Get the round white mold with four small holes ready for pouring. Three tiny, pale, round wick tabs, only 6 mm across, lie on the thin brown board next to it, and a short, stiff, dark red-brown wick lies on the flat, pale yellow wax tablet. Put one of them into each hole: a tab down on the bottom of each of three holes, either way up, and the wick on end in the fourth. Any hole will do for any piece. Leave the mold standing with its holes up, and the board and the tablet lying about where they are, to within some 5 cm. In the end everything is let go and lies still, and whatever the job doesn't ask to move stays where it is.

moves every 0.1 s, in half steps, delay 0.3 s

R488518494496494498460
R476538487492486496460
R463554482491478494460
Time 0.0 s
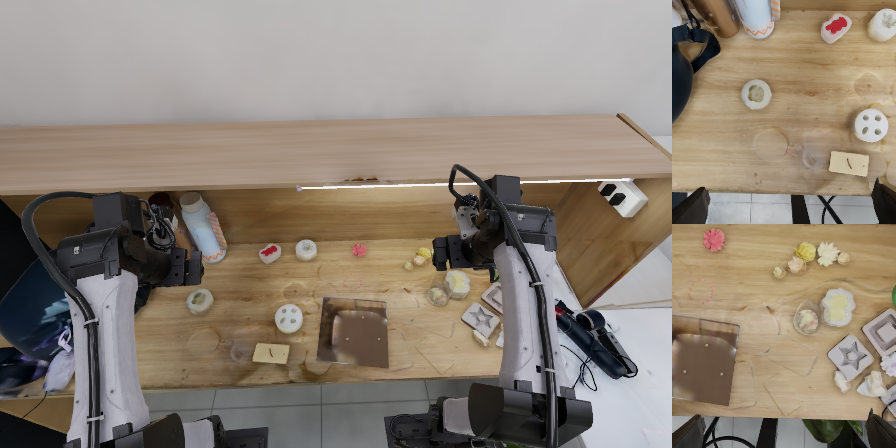C546 R563641358497590544600500507092 L419639349498587550600500505092

R456554480493474493466
R461546479494476492477
R462548481494476492494
R460552482493474490500
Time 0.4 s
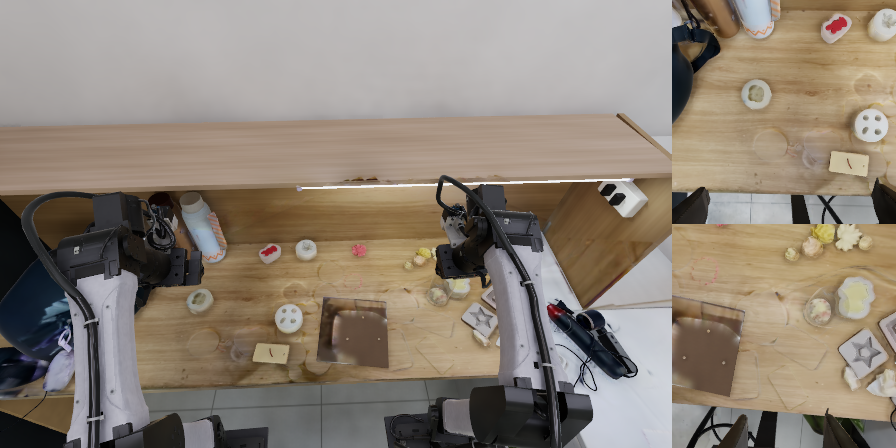C546 R558649356494593537599500515033 L419639349498587550600500505092

R460552482493474490500
R460554482493474490500
R460556485494474492500
R462554485494476492500
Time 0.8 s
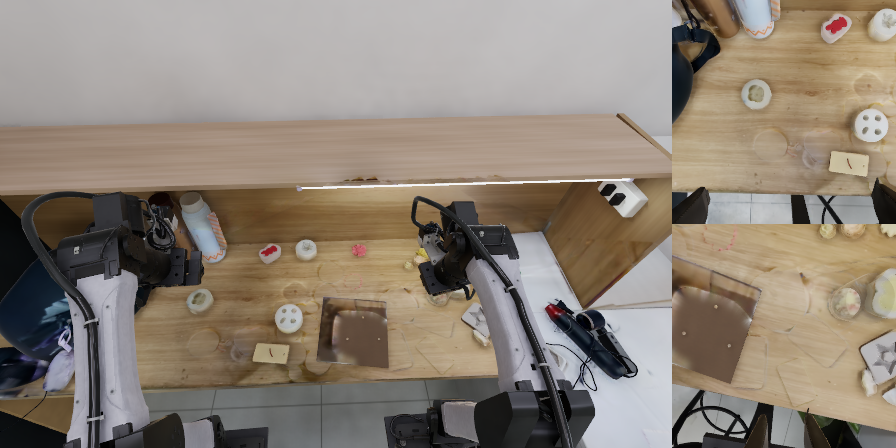C546 R551659353492595529596499530019 L419639349498587550600500505092

R461556486494476492500
R459560487493474490500
R462560488491476491500
R464566491489474491500
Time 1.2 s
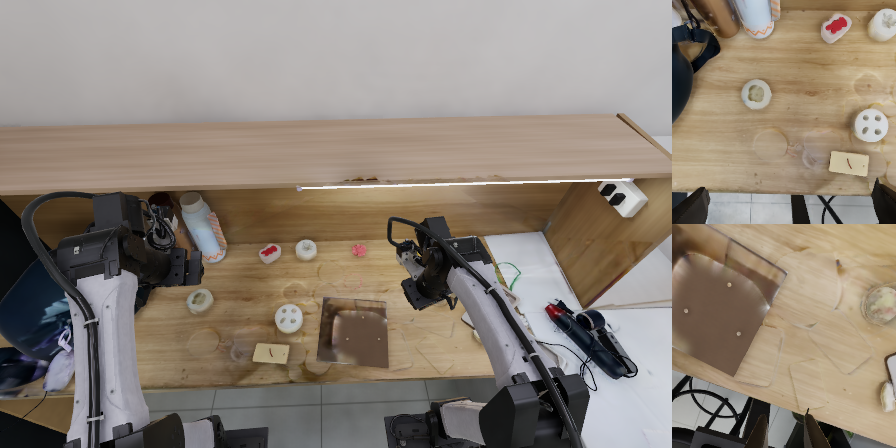C546 R543670350492597522590498543019 L419639349498587550600500505092

R463572492487474489500
R464570491487474489500
R467572492486474490500
R471570494489474491500
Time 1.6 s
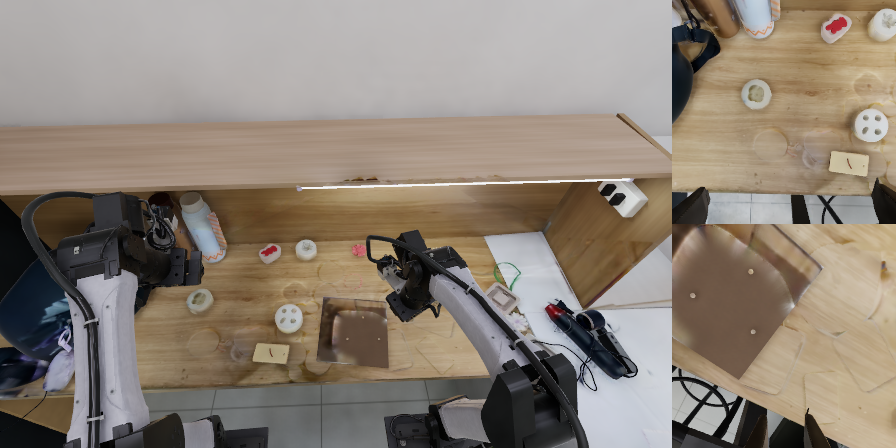C546 R536681347493598516583497556019 L419639349498587550600500505092

R474568494489476491500
R482546496491482494500
R489540498494484495500
R490538500495486496500
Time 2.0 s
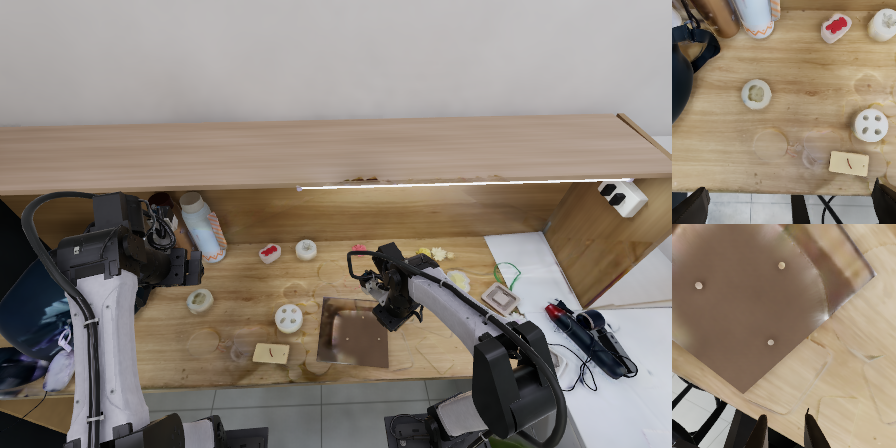C546 R530693346495600507574499567019 L419639349498587550600500505092

R490538497495486496500
R493534497495486496500
R494528499496488498500
R494524499496490498500
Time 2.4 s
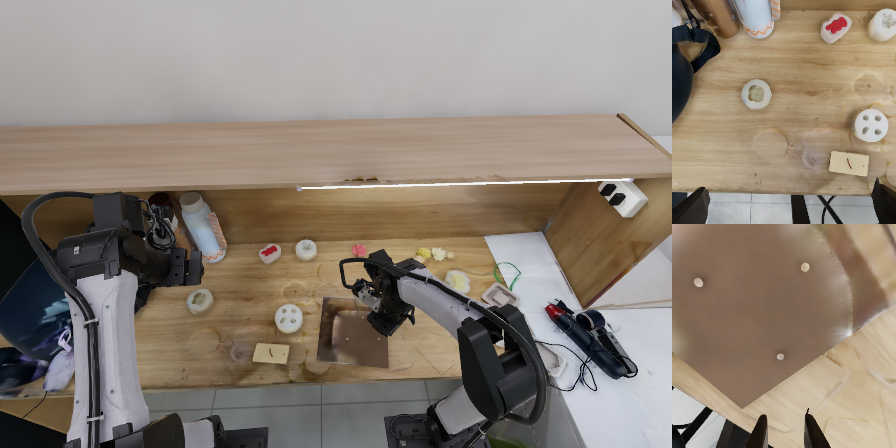C546 R528700345497600503568500573019 L419639349498587550600500505092

R493522497496490498500
R493522497498490497500
R493522497498492497500
R496520498498494497500
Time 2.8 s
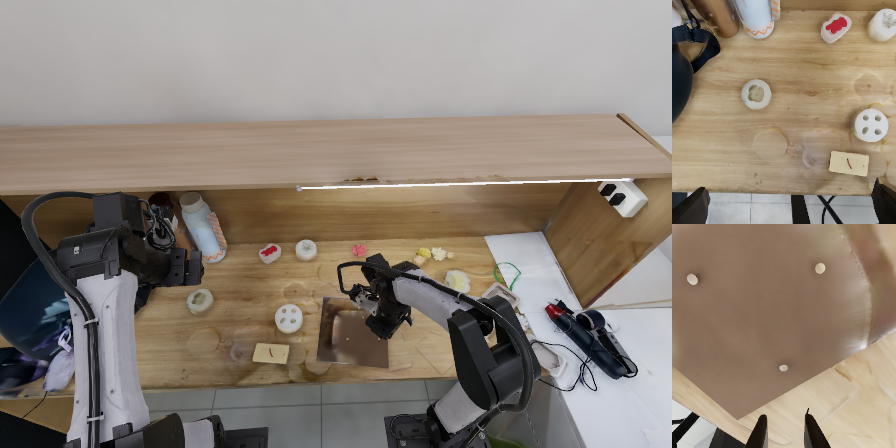C546 R528704345498600500565501576019 L419639349498587550600500505092

R497514500
R497508500
R497506500
R498506501
